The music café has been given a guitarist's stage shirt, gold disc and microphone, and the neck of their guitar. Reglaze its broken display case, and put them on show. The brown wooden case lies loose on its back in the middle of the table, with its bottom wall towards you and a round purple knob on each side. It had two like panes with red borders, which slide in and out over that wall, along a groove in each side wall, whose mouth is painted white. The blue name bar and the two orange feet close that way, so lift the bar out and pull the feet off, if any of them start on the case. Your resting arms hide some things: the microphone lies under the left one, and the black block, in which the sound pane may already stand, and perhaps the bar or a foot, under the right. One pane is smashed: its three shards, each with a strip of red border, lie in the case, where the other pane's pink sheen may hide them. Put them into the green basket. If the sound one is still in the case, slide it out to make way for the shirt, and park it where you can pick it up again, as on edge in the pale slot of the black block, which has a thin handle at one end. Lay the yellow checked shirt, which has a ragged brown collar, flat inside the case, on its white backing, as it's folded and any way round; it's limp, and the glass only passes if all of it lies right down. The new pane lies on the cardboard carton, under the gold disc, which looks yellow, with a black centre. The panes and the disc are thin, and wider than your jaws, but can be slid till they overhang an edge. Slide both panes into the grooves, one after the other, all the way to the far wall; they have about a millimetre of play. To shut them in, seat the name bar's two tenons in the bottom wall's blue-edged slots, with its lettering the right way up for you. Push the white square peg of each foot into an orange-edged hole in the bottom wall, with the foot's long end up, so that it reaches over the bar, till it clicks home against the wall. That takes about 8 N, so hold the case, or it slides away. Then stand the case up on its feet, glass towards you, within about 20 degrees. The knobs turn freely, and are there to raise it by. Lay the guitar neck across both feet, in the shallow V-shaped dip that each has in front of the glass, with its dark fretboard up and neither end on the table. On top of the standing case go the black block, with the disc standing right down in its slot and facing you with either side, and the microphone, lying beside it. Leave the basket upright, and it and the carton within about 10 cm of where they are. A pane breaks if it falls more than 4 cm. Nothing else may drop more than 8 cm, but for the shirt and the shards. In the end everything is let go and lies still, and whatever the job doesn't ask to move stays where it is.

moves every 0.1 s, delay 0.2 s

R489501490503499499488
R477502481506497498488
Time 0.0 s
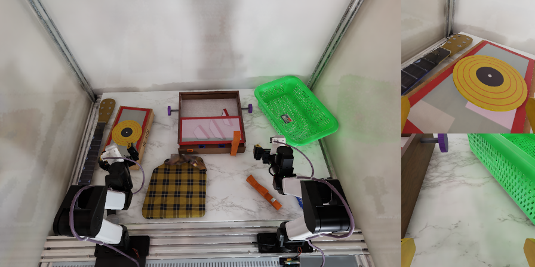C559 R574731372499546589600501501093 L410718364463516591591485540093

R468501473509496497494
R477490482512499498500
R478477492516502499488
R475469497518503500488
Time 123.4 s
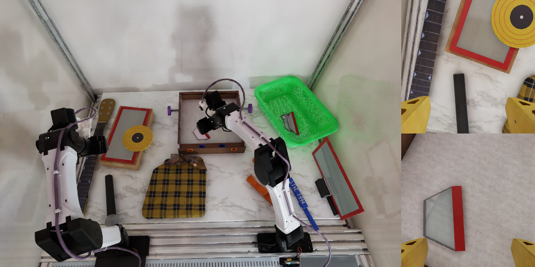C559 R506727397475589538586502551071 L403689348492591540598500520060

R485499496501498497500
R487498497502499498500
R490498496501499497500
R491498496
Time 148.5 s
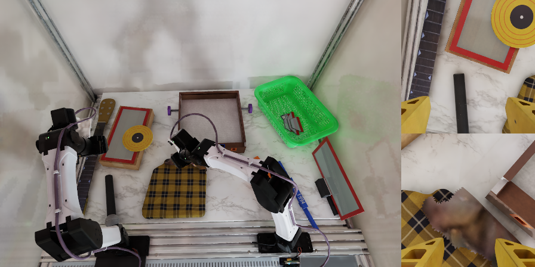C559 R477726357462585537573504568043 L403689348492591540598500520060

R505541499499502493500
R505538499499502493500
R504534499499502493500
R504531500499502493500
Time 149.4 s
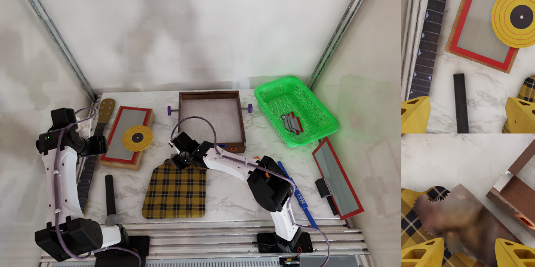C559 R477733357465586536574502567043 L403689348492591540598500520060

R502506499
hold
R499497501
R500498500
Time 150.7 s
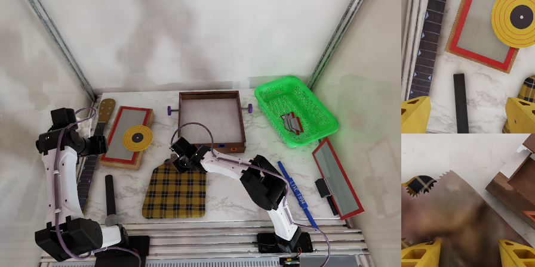C559 R478740357467587537575499567043 L403689348492591540598500520060

R501513498
R502513498498500498500
R502512498498500498488
R502512498498500498488
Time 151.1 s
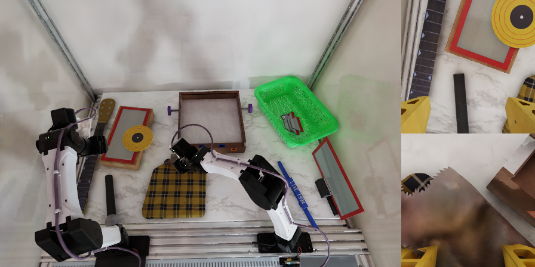C559 R478741357467587538575500566043 L403689348492591540598500520060

R503513497497500497493
R503513497497500497500
R503512497497500497500
R503512497497500497500
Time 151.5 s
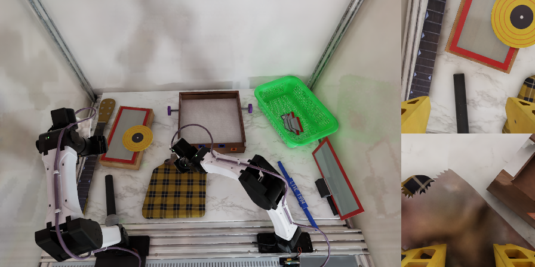C559 R478741357467586538575500566032 L403689348492591540598500520060

R503511496497500497484
R503511497497500497484
R504511496497499497491
R505511495497499497500
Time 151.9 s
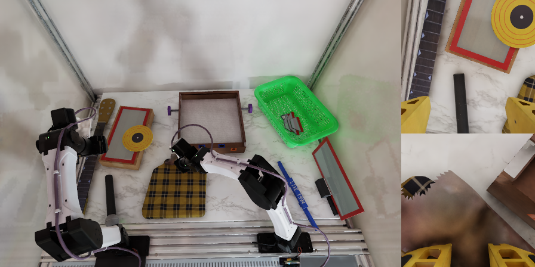C559 R477741357466586538575500566017 L403689348492591540598500520060

R505511495497499497500
R505511495497499497500
R505511495497499497484
R505511495497499497484
R505512495496499496495
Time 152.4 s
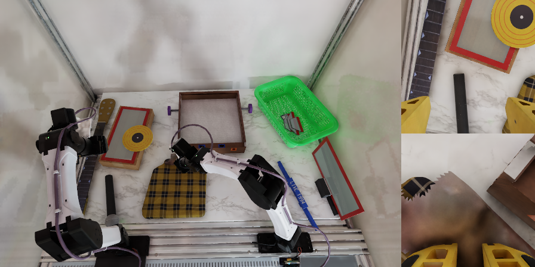C559 R477741358466586539575500566007 L403689348492591540598500520060

R505511495497499496495
R505511495497499496495
R506511495497500496495
R507511495497500496495
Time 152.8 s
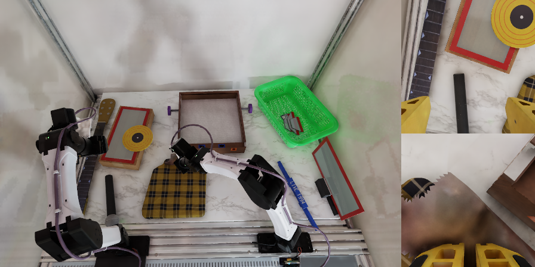C559 R477741358466586539575500566006 L403689348492591540598500520060

R508506495499500495495
R509501495500500495495
R510490493503500494495
R511478492506500494495
R514465490508500494495
R516452489509500495495
R517434491511499497495
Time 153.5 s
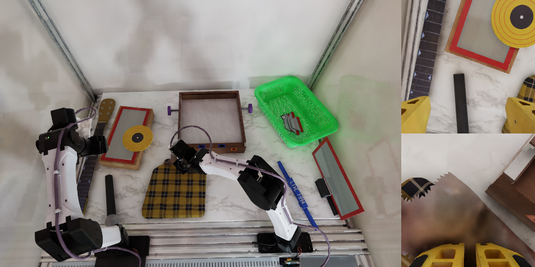C559 R478741357469585542575495566006 L403689348492591540598500520060

R516419496513499500495
R514411500514498502495
R511428502512499502495
R508424504513499503495
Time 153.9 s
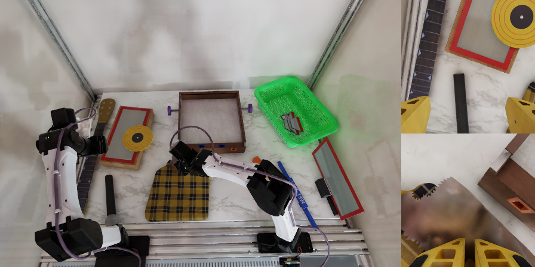C559 R481729354472584547575488565006 L403689348492591540598500520060

R504436505512499504495
R501440506511499505495
R500444506510499506495
R499448507510499507495
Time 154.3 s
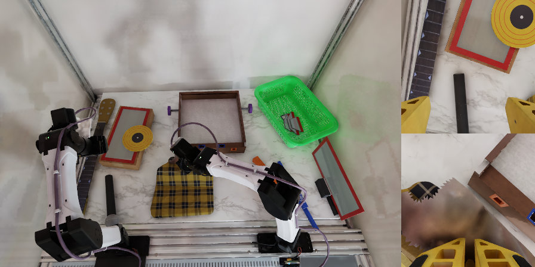C559 R484724353474583549574484566006 L403689348492591540598500520060

R498449507509499507495
R498449507509500507495
R498451507509500507495
R499462505507500506495
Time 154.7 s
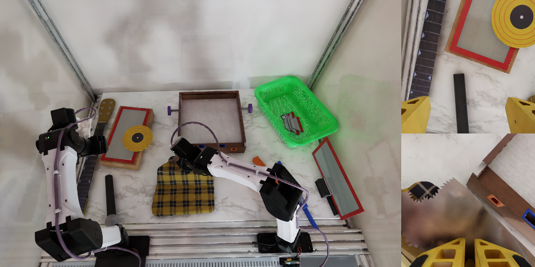C559 R484721353474582550573483566006 L403689348492591540598500520060

R500479503504500504495
R500494501
R499503501
R499505500
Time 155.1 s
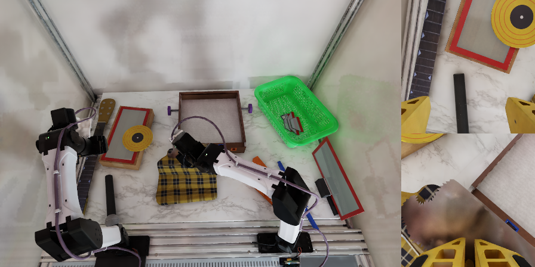C559 R483709355469576556574482565006 L403689348492591540598500520060

R499504500
R499504500
R499504500
R499504500
R499504500
R499504500
R498504500
R498504499
R498504499
R499504500
R499504500
R499504500
R498504500
R512488498498498498495
R525473496496495496495
R534454496496494496495
R539433498498493498495
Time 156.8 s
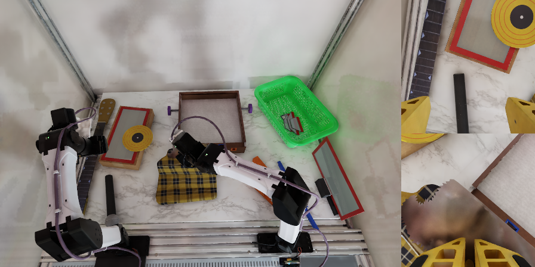C559 R484710354469578554573482566006 L403689348492591540598500520060

R541422499500493500495
R542422498500492501495
R544433504500492500495
R545444508499492499495
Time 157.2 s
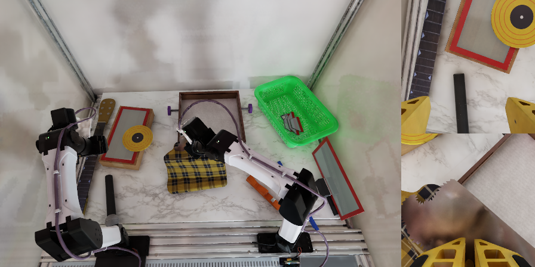C559 R492695358468579552571484568006 L403689348492591540598500520060

R540456511500493499495
R534463513501494500495
R526473514501494500495
R519480521503494500495
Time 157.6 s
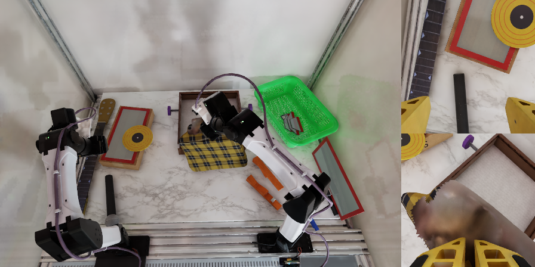C559 R506678366466577554571483568006 L403689348492591540598500520060

R514485529505495500496
R509488529506496501495
R504492533508496501496
R500492537510496502496
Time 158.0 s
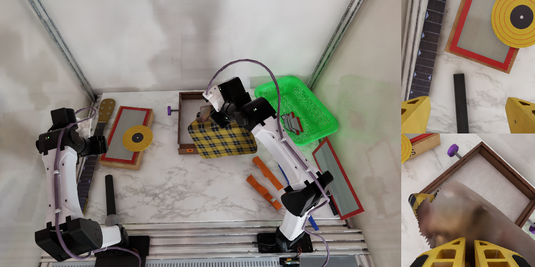C559 R513673376466575557571481568006 L403689348492591540598500520060

R496489537512496504496
R495490542514497504496
R494491545515497504496
R494490539513497504496
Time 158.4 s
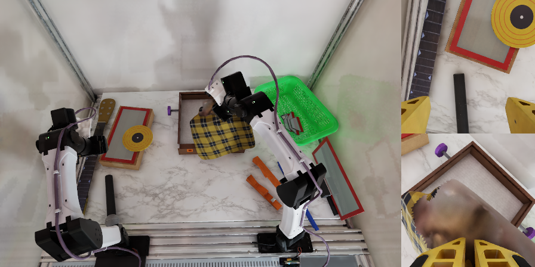C559 R515676385467574558570478568006 L403689348492591540598500520060

R494496540512497504496
R494498541512497504496
R494492534512497505496
R494497535511497505496
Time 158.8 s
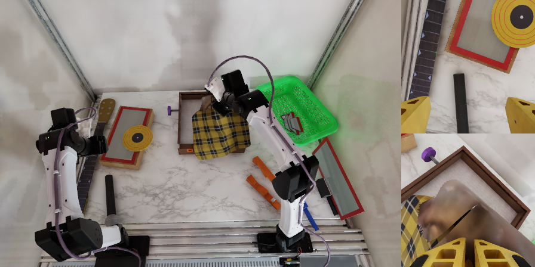C559 R515682395467572561570475567006 L403689348492591540598500520060

R494503535510498505496
R495503528508498504500
R496515525504498502500
R497521522502497500500
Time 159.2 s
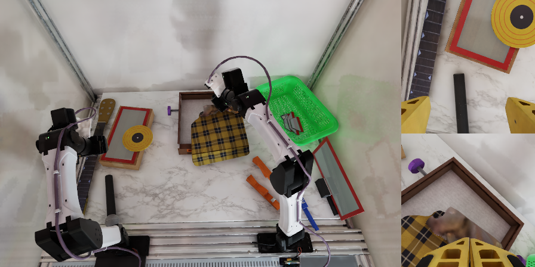C559 R514683404465566567570472565000 L403689348492591540598500520060

R497524521501497500500
R498519516
R499515513
R498511511
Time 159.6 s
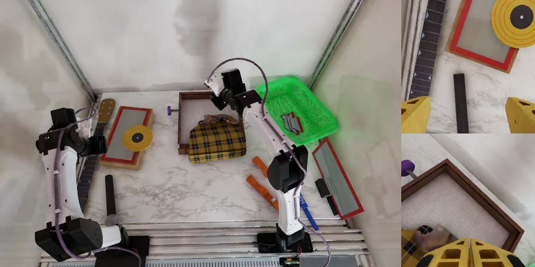C559 R514690410465565568571471564000 L403689348492591540598500520060

R498512511
R498515511499498500500
R499517510
R499515509
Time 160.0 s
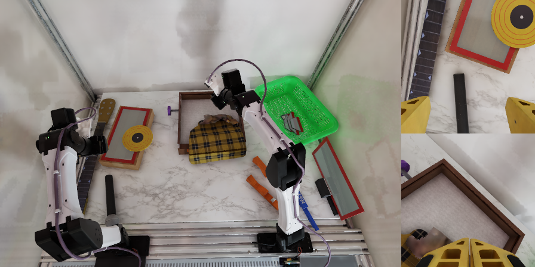C559 R514692413465564568571470564000 L403689348492591540598500520060

R499510508
R499506508
R499503508
R498502507501497500500
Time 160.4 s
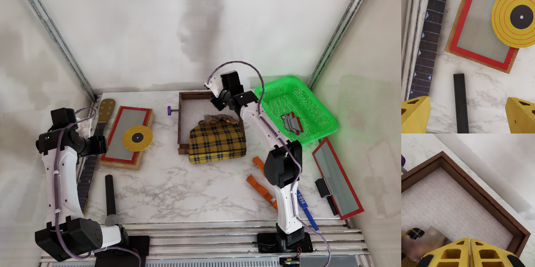C559 R515697415466566567571471565000 L403689348492591540598500520060

R498501506
R498500504
R499501502
R499502502
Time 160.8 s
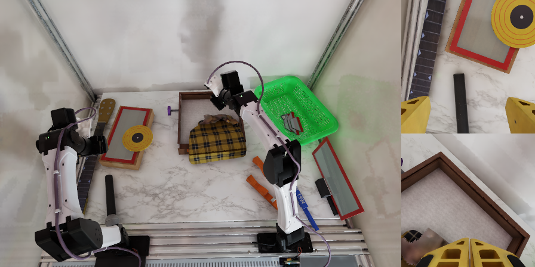C559 R514697416466566567570470565000 L403689348492591540598500520060

R499502502
R499502501
hold
hold
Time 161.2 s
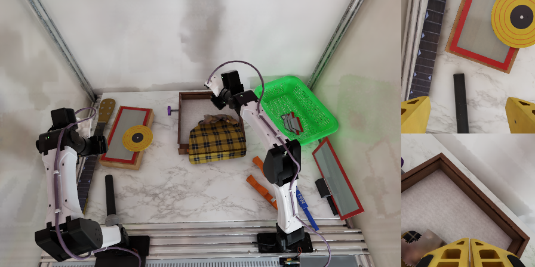C559 R514697417465565567569470566000 L403689348492591540598500520060

hold
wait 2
R500513493492498500514
R501526485484496499511
R502539477476494498520
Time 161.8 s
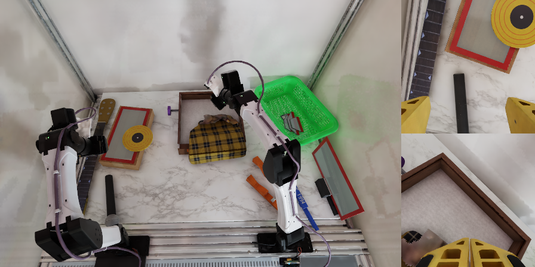C559 R514697417463565566569471567003 L403689348492591540598500520060

R504551469470494496511
R505555463467493496517
R504554459466492496511
R503547469473493497513
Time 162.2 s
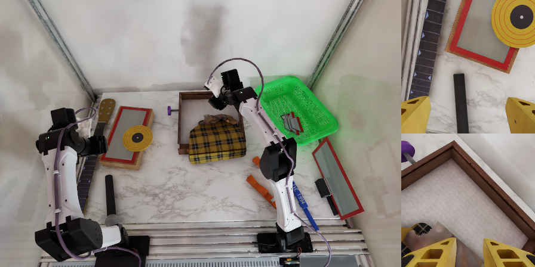C559 R513704415461574555566481573025 L403689348492591540598500520060

R501540480481494499508
R502538485487497499500
R502535488491498499500
R502531489494499499500
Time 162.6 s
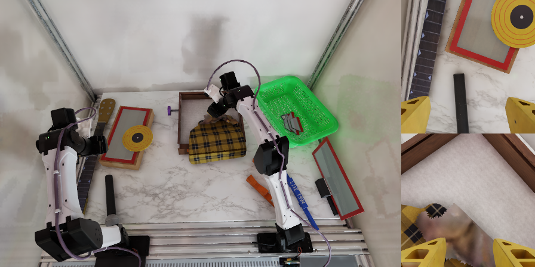C559 R513716411459583537561495579040 L403689348492591540598500520060

R502524491496499499500
R501514493
R501504494500499500500
R501501494
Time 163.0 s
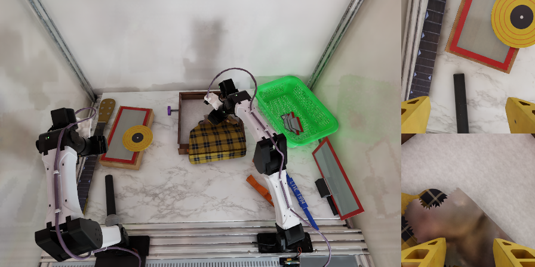C559 R514729409461587530561500580040 L403689348492591540598500520060

R501498493500499500500
R501498493
R502499491498500500500
R502498491
